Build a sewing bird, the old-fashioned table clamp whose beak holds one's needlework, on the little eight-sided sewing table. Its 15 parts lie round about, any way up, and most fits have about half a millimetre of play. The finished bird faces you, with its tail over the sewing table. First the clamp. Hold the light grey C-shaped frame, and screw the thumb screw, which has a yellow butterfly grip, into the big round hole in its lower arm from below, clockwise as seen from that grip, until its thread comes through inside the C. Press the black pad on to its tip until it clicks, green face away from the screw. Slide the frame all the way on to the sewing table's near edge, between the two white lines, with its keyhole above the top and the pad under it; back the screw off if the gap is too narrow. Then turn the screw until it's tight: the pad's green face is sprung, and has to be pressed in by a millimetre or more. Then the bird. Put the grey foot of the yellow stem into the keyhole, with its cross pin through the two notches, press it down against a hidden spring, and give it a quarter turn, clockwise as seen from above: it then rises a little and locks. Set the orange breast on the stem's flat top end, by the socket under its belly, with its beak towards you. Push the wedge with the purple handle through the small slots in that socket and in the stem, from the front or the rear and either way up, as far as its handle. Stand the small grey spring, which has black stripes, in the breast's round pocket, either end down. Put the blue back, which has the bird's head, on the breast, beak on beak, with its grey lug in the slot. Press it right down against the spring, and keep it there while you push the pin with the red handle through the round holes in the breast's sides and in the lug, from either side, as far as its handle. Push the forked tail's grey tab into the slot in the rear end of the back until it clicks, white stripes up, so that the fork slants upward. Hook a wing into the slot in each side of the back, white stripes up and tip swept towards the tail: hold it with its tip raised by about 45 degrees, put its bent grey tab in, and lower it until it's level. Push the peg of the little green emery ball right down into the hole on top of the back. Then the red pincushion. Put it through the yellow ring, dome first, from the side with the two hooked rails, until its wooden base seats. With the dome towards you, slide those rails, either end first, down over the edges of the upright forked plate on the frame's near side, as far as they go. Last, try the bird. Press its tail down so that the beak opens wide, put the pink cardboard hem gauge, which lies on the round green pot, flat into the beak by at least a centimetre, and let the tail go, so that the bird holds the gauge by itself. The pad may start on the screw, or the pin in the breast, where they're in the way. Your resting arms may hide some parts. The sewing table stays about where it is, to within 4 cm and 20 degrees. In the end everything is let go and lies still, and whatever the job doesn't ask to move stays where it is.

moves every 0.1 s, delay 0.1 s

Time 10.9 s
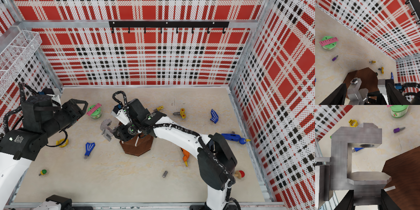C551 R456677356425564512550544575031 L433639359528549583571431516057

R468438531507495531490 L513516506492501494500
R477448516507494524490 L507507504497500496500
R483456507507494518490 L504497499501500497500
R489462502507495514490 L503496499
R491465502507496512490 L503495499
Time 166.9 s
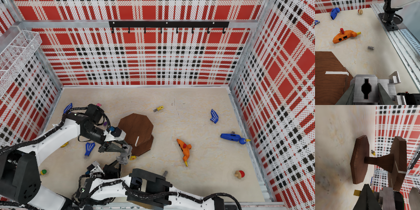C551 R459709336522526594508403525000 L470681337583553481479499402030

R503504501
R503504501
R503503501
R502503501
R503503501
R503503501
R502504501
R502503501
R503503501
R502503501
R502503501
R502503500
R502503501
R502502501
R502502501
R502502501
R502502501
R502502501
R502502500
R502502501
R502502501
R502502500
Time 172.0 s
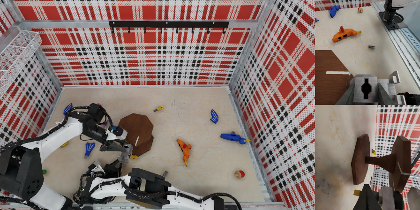C551 R460710338524526593507403525000 L471683339582554480478497402030

R493497497 L501498511
R493497497 L501498510503500501490
R493497497 L501498509504500501490
R493497497 L500498507504500500490
R493497497 L500498506504500500490
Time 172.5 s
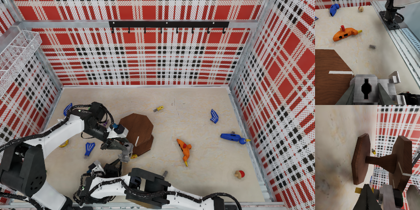C551 R460710338525526593506403525000 L472683340581554480478496403030

R493497497 L500498505504500500490
R493497497 L500498505504500500490
R493497497 L500498505504500500490
R493497497 L500498506504500500490
R493497497 L500498505504500500490
R493497498 L500498505503500499490
R494497498 L501498504503500499490
R495496498 L501497504503500499490
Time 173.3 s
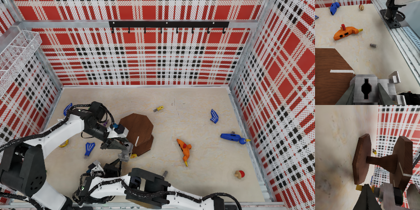C551 R460711337525527593507404527000 L471683341581556480478497402030

R495496498 L501497504503500498490
R495496498 L501497504503500498490
R495496499 L501497503503500498490
R495496498 L501497503503500498490
R495496499 L501497503503500498490
R495496498 L501497503503500498490
R495496499 L501497503503500498490
R495496498 L501497503
R495496498 L501497502
R495495499502498502500 L501497501
R494493499503498502500 L502497500
R494492499503498502500 L502496499
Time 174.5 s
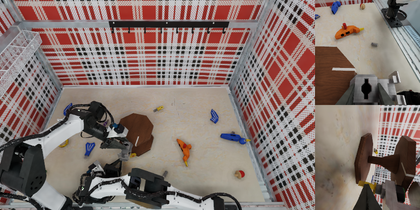C551 R460712337526529592506404528000 L471684342580556482479498402030

R494492499503498503500 L503496499
R494492500504498503500 L503496499
R493492500504498503500 L503496499
R493492499504498503500 L503496499
R493491499504498503500 L503496499
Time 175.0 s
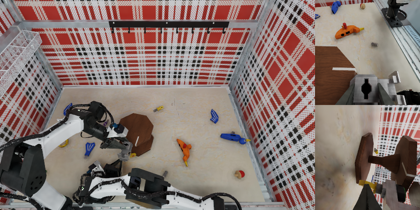C551 R460712337526529592505404529000 L471684342580556482479498402030

R493491500504498503500 L503496499
R493490500504498504500 L503496499
R492490500504498504500 L502497499
R492490499504498504500 L501497499
R492490500504498504500 L501497499
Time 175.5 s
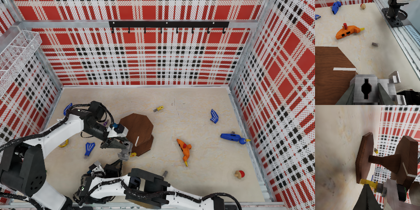C551 R460712337526529592505404529000 L471684342581556482479498402030

R493490500504498504500 L501497498
R493491500504498504500 L501497498
R493491499504498504500 L501497498
R493491499504498504500 L502496498
R493491499504498504500 L502494498499501499490
R493491500504498504500 L502493499
R493490500504498504500 L502493499
R493491501504498504500 L502494499
R493491500504498504500 L502496498
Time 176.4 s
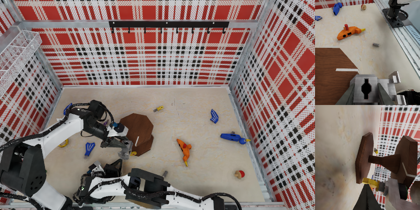C551 R460712337526529592505404529000 L471683343581556483479500402030

R493491501504498504500 L502496498
R494491501504498504500 L502496498
R494491501504498504500 L502496498
R493491501504498504500 L502496498
R494491501504498504500 L501496498
R494491501504498504500 L501497498
R493491500504498504500 L501498498
R494491500504498504500 L501499498
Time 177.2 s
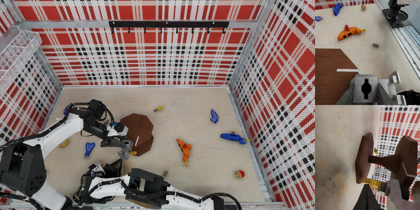C551 R460712337526529592505404529000 L471682343581556483479499402030

R494491501504498504500 L502499498
R494491501504498504500 L502499498
R494491501504498504500 L502499498
R494491501504498504500 L501499498
R494491501504498504500 L501499498
R495491501504498503500 L501499498
R496490501503498502500 L501499498
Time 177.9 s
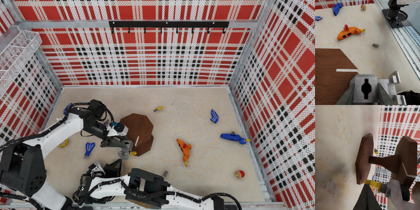C551 R460712337525528592506404528000 L471682343581556482479499402030

R497491500503499502500 L501499498
R497491500 L501499499
R497491500 L501499499
R497491500 L501499499
R497491499 L501499499
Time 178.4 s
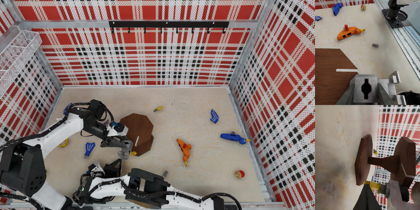C551 R460712337525527593506404527000 L471682342581556482479499402030

R497491499 L501499499
R497491499 L502499499
R497491499
R497491499
R498493499
R499495499
R499496499
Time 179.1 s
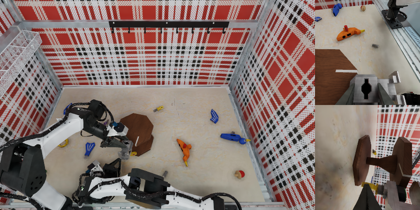C551 R459711337524527593507404525000 L471682342581556482479499402030

R499497500
R499497500
R499497500
R499497500 L500503500
R499497500 L500506500
R499497500 L500509500
R499497500 L500512500500501500490
R499497500 L500512500
R499497500 L500512499
R499497500 L499511498
R499497500 L499510498
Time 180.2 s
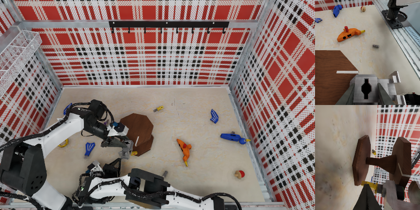C551 R459711337524526593507404525000 L472682343581555482478500402030

R499497500 L499511498
R499497500 L499510498
R499498500 L499510498
R500498500 L499510498
R500498500 L499510498
R500498500 L499510498
R500498500 L499510498
R500498500 L499507499
R500498500 L500503500
R500498500
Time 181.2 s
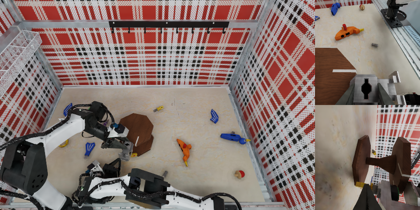C551 R459710337524526593507404525000 L472684342581555481478498402030

R500498500
R500498500
R500498500
hold
hold
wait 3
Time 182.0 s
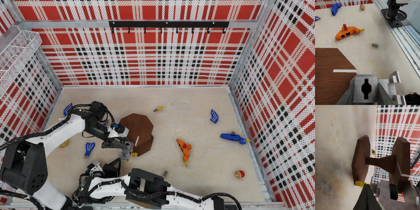C551 R459710337524526593508404525000 L472684342581555481478499402030

hold
hold
hold
hold
L500500501
hold
L500500502
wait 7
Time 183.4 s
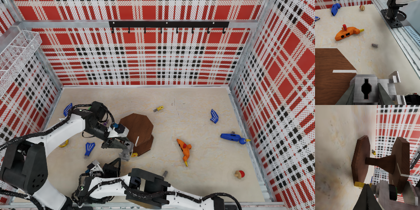C551 R459710337524526593508404525000 L472684342581555480478498403030

hold
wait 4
L500500504
L500500506
L501500508
L501500508
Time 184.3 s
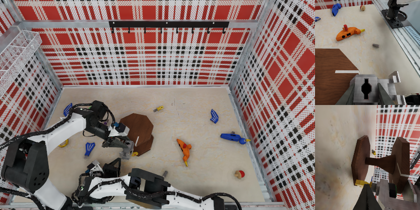C551 R459710337524526593508404525000 L472684344581555481478499403030

L501500508
L501500509
L500500508
L500500508
L500500507
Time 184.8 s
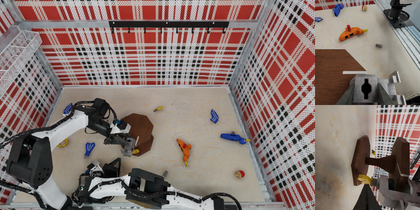C551 R459710337524526593508404525000 L474684347581555480477499403030

L501500508
L500500508
L500500508
L500500508
L500500508
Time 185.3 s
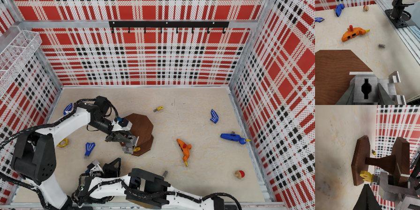C551 R459710337524526593508404525000 L475684350581555480477499403030

L499500509
L499500508
L498500506
L498501503
L497501502
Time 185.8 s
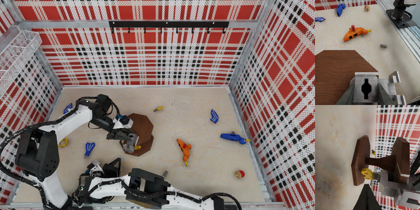C551 R459710337524526593508404525000 L475684352581555480477498403030

L497501502
L497501503
L497501503
L498501503
L497501503
L498501503
L497501503
L498501503
L498501502
L497501503
L497501502
L497501502
L498501503
L497501503
L497501503
L497501502
L498501503
L498501503
L497501503
L497501502
L497501502
L497501503
L496501502
L495501502501499500490
L495501503
L496501503
L496501502
L496501502
L496501502
L496501502
L497501502
L497501502
L497501502
L497501502
L497501502
L497501502
L497501502
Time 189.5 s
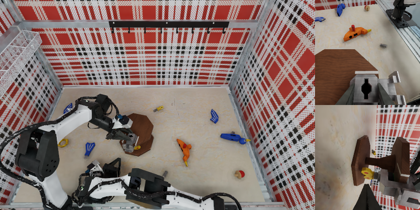C551 R459710337524526593508404525000 L474684353581555480477498403030

L499501501
hold
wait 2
R503500499498499500500
R505500499497498500500
R509498499496497501500
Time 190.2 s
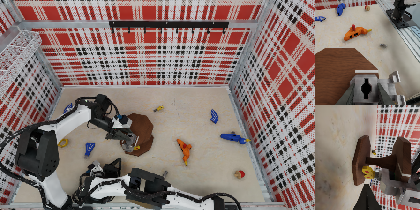C551 R461711337524526593504404526000 L474684353581555480477498403030

R507494499494496504500
R508494499493494505500
R508496499492493506500
R508499499492491506500
R506501500492489507500
